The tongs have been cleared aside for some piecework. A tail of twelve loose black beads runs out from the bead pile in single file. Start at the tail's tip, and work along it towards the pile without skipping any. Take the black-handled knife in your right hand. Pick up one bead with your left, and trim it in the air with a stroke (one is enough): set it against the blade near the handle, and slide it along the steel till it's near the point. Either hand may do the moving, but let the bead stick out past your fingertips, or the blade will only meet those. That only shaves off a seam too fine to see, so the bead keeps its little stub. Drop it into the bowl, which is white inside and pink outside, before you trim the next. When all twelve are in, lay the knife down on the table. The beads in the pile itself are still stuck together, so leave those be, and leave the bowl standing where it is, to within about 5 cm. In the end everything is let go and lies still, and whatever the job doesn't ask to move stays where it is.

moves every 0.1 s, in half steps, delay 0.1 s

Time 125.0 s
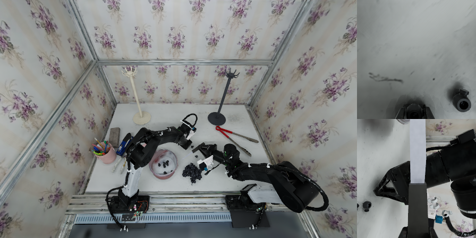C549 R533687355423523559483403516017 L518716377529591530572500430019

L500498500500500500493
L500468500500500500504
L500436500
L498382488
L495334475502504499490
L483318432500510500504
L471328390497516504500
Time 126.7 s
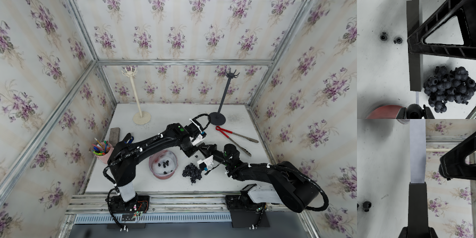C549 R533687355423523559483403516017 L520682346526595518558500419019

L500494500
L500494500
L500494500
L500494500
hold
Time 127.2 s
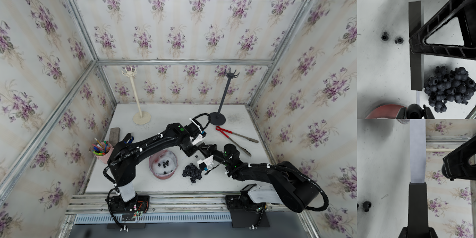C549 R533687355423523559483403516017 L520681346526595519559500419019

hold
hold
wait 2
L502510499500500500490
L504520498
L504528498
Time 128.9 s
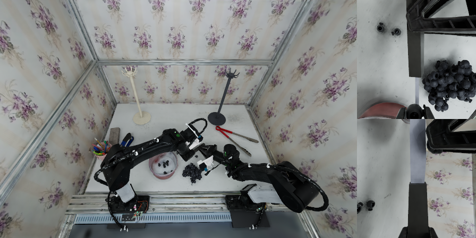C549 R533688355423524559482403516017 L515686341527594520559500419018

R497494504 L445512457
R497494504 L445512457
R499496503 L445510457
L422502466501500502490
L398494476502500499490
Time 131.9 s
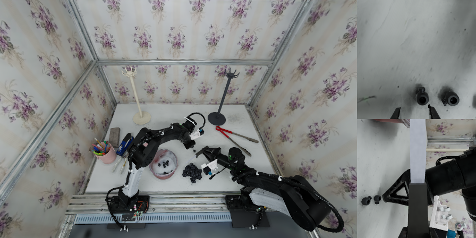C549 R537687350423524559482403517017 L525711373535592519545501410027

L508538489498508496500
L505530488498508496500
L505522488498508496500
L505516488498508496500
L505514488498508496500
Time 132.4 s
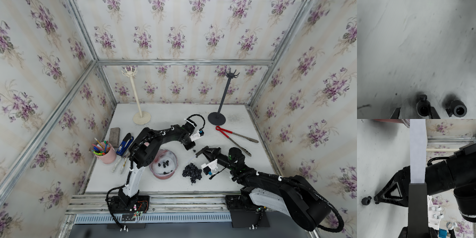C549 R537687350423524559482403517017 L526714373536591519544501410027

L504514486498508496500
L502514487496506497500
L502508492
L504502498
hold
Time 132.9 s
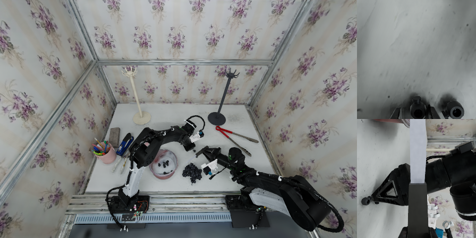C549 R537687350423524559482403517017 L526716372538591517542500409027

hold
hold
hold
L498500501501500502483
L498500501501500502483
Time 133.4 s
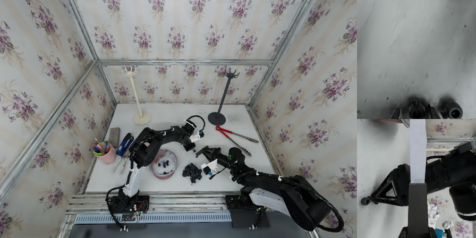C549 R537687350423524559482403517017 L527716372538591517541499409024

L500500500501500502490
hold
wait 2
L498476501500500500507
L498450501
R488500516 L498402501
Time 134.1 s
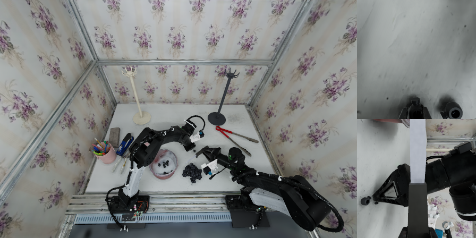C549 R537687350423524559482403517017 L526716372538591516541499409014

R475500530 L502356504
R470496537 L495320496505498497500
R468474541507502505490 L485304481505496497500
R479462532511504508490 L451334440499488503500
R487468523508504507490 L424374407494478510500
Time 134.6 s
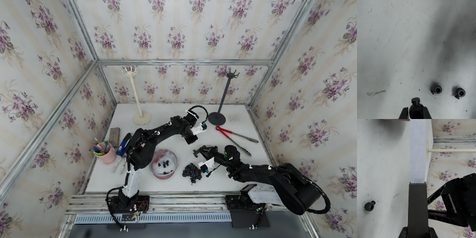C549 R534691354423528558480404520017 L527693372538591517541500409014

R494474515506504506490 L423422385490472515500
R495480512505502504490 L434454381488468516500
R495482512 L468484401492468514500
R494482510 L489500422492470511500
R494484510 L499502453498472508500
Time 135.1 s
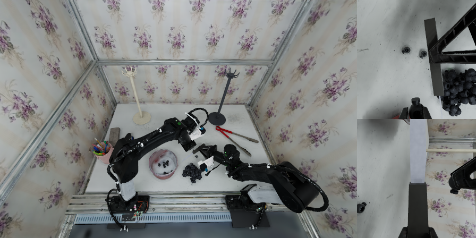C549 R533689355423525558482403517017 L520681351530594516549499413014

R497490506 L498498471500476504500
R499496503 L492490490503480501500
L487488501503484501500
L485486506502488499500
L487486505504490498500
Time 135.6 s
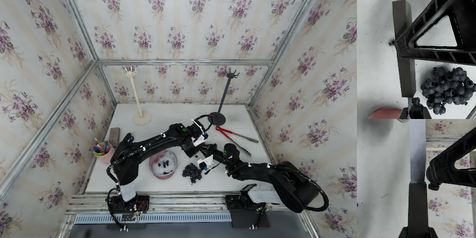C549 R533687356423524559483403516017 L522683345525595516555500417014

L488486502504492498500
L488486502504492498500
L490484503504494498500
L493482504504496498500
L495488503
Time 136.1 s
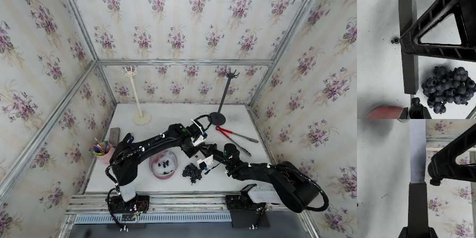C549 R533687356423524559483403516017 L521683345525595518558500418014

L496494502
L499498503
hold
L499498503
L501498502
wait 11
R500502500499500498506 L500506504
L499514507
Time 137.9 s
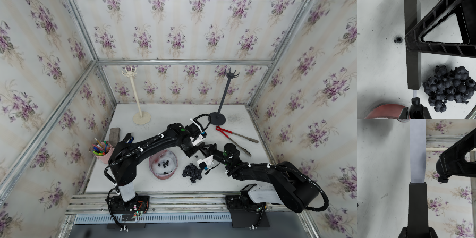C549 R533687356423524559483403517017 L520682345525595518559501419014

L498520508
L497526506
R498496501 L496528502
R498496501 L494528497
L485520490
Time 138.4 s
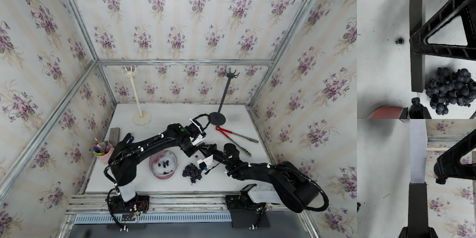C549 R533688356423525559482403518018 L520683346525595519559501419014

L475518484
L466514475
L459512472
L459514470
L459516470
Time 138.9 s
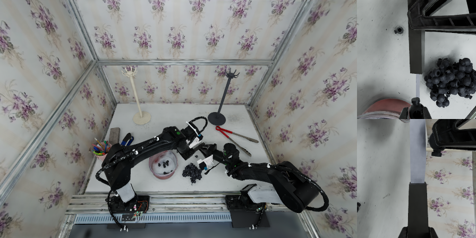C549 R533688356423525559482403518018 L515684343525595519559501419014

L459520470
L458522469
L458518469
L458514469
L446506477501500497500
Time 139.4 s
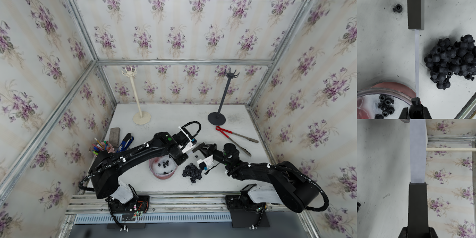C549 R533688356423525559482403517018 L506685336525595520559501419014

L432504485501500497500
L414522513502502495500
L406542536502504495500
L429580532500508496500
L463598520502514495500
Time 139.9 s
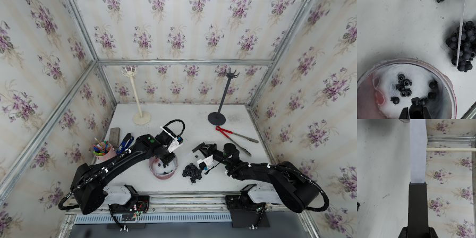C549 R533688356423525559482403517018 L487688340526593524565501424014

L493594508502516492500
L503578510505514488500
L509554516508510489500
L509544513506508490500
R524488473 L512530505502508492519
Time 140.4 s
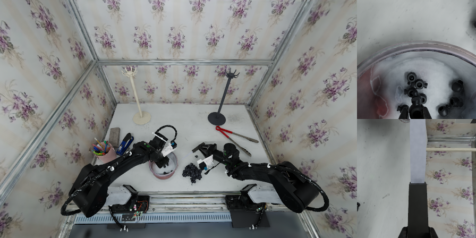C549 R533688356423525559482403517018 L484701341529593524562501421014

R547478444 L508524502500506496519
R571476417 L512496498496506497512
R580502405488500495500 L514472497495506498500
R563540420478498489500 L546440513495508498500
R544570435466494484500 L579420527495510498500
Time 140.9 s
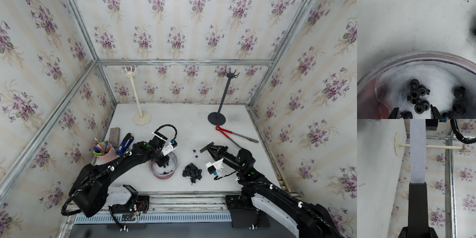C549 R544669344424506564491400499018 L487696344532591528561503421031

R521590459461494483500 L613454538493512499500
R509586475465494485500 L626498542489512504500
R502564483474494489500 L624552543488512507500
R500550488480496493500 L624576551489510506500
R500540491485496494500 L614586549496510500500
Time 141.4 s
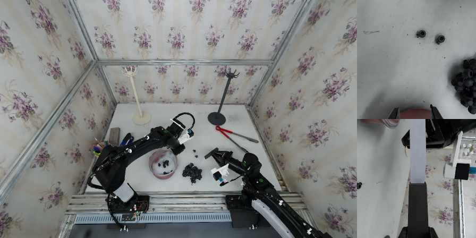C549 R547676340424518562486402510018 L510690354535591522552501415031

R501534493486496496500 L610584551499510498500
R501530493489498497500 L594578542502508495500
R500524496492498498500 L582572537502508495500
R499514498 L554570523503506496500
L535570513
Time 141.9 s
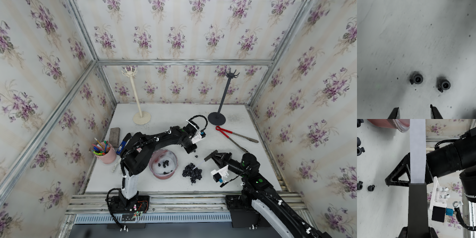C549 R547680339423523559483403516018 L527705364536591519548500412031

L520562503
R500496500 L514558497
R501494502 L506562490
R501494502 L502564487
R501494502 L499558487495502503500
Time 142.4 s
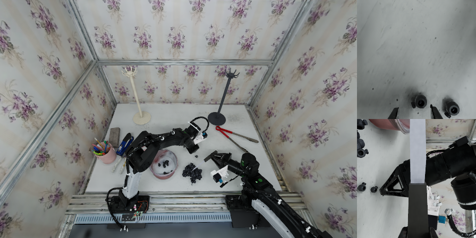C549 R547681339423524559483403517018 L530709365538590522547501412031

R500494500 L499550487495502503500
R500496500 L499544487496502505500
R500496500 L498542488494502506500
L497542486494502506500
L496538484494502506500
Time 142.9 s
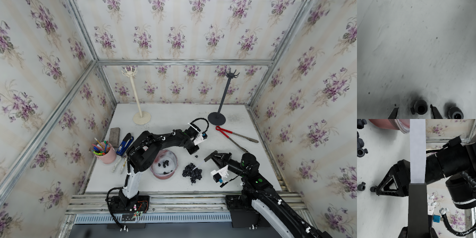C549 R547681339423523559483403516018 L530713365538590521547501412031

L496524489
L500506496
L504498503
L501496502
hold
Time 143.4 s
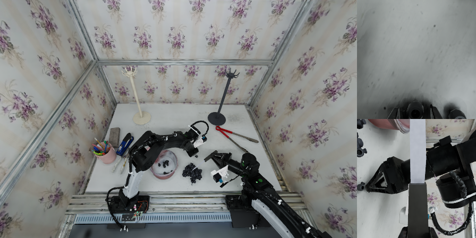C549 R547680339423523559483403516018 L530716364536591519546500411031

hold
R500500500500500500490 L500498500500500500480
L501498502500500500480
L500498500500500500488
L501498502500500500493
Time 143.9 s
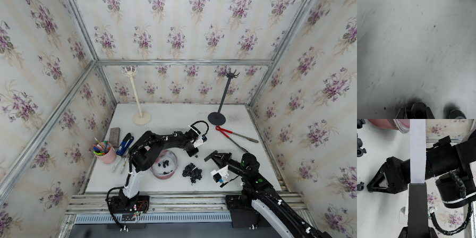C549 R547680339423523559483403516017 L530716364536591519546500411019

L501498502500500500493
L500498500500500500493
L498466501500498500490
L496436502498496501490
R477510529 L487382509497492504504
R453520556 L476334515497488504500
R433530581 L462302514498486505490
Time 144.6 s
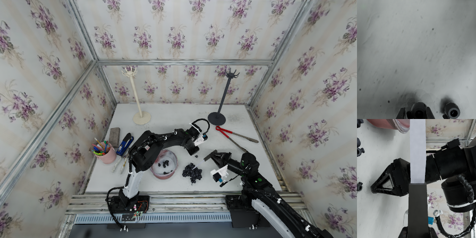C549 R544683341422526557481403518017 L531706365534592518547500412019

R427516595506506503490 L441296510497482506490
R440472590520508512490 L428358457492482514504
R449436585530510518490 L425418405486480517500
R469428560528508519490 L434480376484484520490
R483450535518506513490 L453508377486486517490
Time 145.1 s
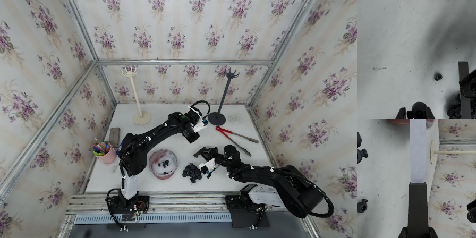C549 R535692353423532556477405522017 L525679362532592521554501416019

R492468518509504509490 L471512413491488509504
R494480515504504507490 L475508446498486505500
R493484513501504506490 L482494476501488502490
R495488512500504504490 L486486492504490498490
R496490509 L491482500505494497504
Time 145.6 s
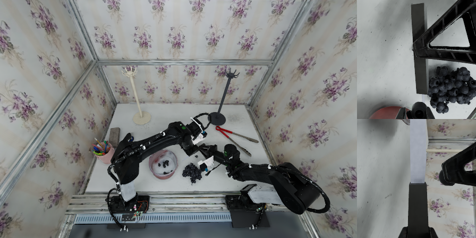C549 R533688355423525558481403517017 L521683347524596516557499418019

R497494506 L493482499505496497500
R499498503 L492484498505496497490
L492482498504496495490
L495484498503498496504
L497490499
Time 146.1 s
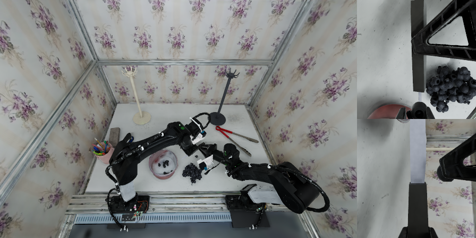C549 R533687356423524559483403517017 L520681347525595518559500419019

L500500500500498500490
hold
L500502500500500500504
hold
L500502500500500500490
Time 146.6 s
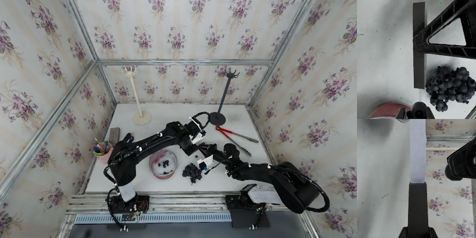C549 R533687356423524559483403517017 L520680347525595519559500420019

L500512500
L500524500
L500528500
L503526501
L504514503
